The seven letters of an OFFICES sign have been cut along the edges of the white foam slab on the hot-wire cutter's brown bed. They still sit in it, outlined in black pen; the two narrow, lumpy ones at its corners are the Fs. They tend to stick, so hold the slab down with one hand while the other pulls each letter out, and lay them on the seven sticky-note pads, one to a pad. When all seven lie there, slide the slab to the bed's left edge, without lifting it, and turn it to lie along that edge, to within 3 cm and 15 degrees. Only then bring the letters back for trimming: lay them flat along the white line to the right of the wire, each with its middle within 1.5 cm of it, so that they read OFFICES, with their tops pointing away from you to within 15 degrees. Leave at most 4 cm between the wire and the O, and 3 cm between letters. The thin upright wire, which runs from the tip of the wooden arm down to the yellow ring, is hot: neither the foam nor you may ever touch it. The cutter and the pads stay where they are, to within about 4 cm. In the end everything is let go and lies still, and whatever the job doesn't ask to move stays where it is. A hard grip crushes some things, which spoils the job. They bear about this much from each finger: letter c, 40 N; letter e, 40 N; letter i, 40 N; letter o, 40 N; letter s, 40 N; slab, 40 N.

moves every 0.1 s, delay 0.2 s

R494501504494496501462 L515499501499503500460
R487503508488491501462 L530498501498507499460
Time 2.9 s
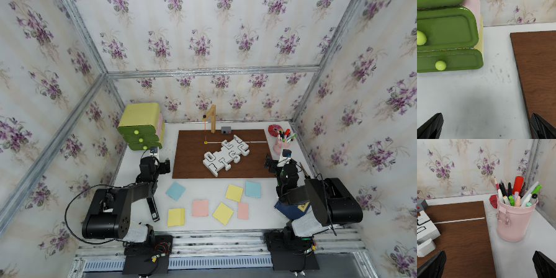C550 R589689371512519598599505487096 L432696374491544589599509505096

R487500509489491501479 L531498502498507499460
R485501510488490501500 L533495504499507499460
R485509507485490500500 L534493505499506498460
R484510507483489500500 L539493505498507498479
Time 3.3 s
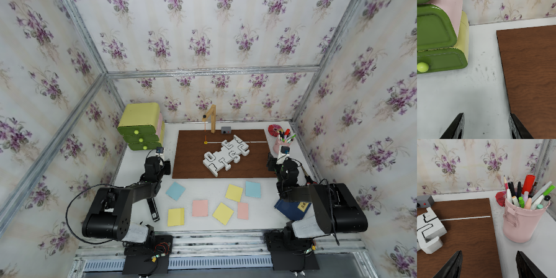C550 R586688373505526597600505493058 L440697374499546589600509497039

R484505508485489499500 L543495505497508499494
R483504507485488499500 L542497505496507499500
R483505506485488499500 L542499504496507499500
R487504504488491499500 L530500503496505499500
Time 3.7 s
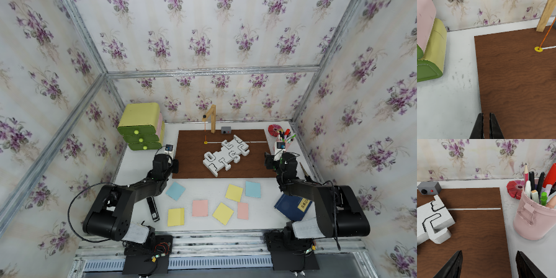C550 R582690376496540592600505502058 L454694375509547588599508486007

R487504504488491498500 L529500503497505500500
R487506504487491498500 L533499504497505500500
R485505506486489498500 L541497505497507500500
R486505505488491498500 L533497504497506499500
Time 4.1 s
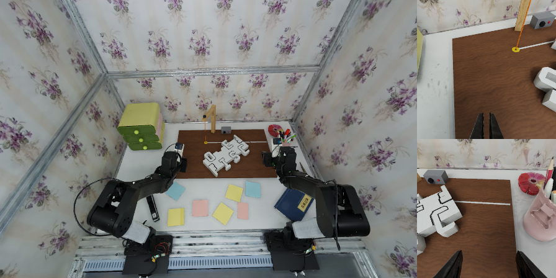C550 R579691378489550586599505510058 L466694376517549585597507477007

R485507503488490497500 L531497504497505500500
R484509502487489497500 L534499503496506500500
R483508505486488497500 L541499504496508500500
R486505504489490497500 L535499502497507500500
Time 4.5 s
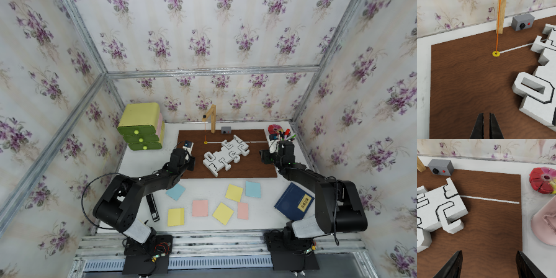C550 R576691380484559579598504517058 L477693378524551583595506469007

R485505503488490497500 L534499502496507500500
R484506502487489496500 L536499502496507500500
R482506504485488496500 L544498503496509500500
R486505502488490497500 L535499500496508500500
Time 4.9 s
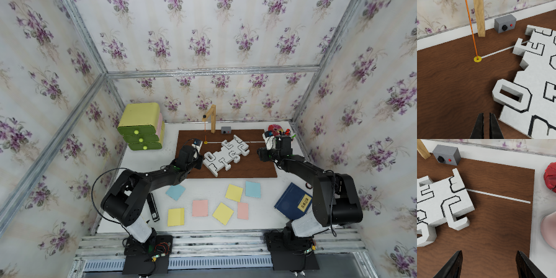C550 R573692382480568570597503525058 L489692379530553579592506461007

R485507500487489496500 L534501500496508500500
R483509500485488495500 L536501500495508500500
R483507502485488495500 L536501501496508500500
R481506503484487494500 L538500500496509500500
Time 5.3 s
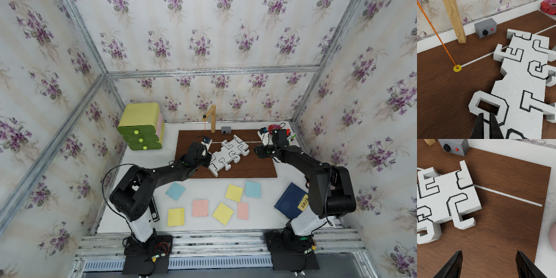C550 R569692385477576561594502533058 L500691380537554575588505453007

R483508500483487493500 L533501499496508501500
R484508499484487494500 L529501500496507501500
R484510496483487493500 L519502498497505501500
R486510495483488492500 L510503498497503501500
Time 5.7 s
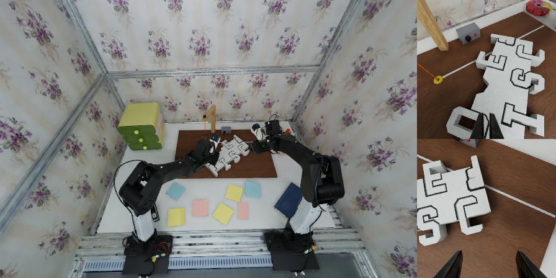C550 R564692389476584549590501543058 L511690381543556571585503447007

R486509496484488492500 L504504498
R491508493488491493500 L504503500
R494508491488492494500 L504501500
R495508491489493494500 L504501501
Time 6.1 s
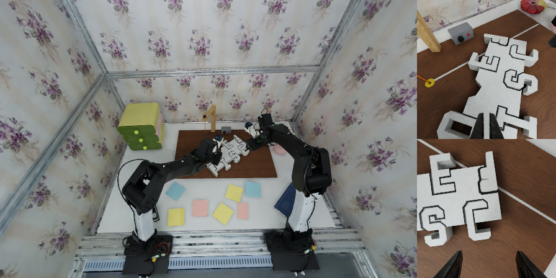C550 R559693392476590536585501552058 L514691381544558569583503445007

R493506496490493493500 L504500500
R492506496490492493500 L503500500
R492506496489492493500
R495506495491494494500
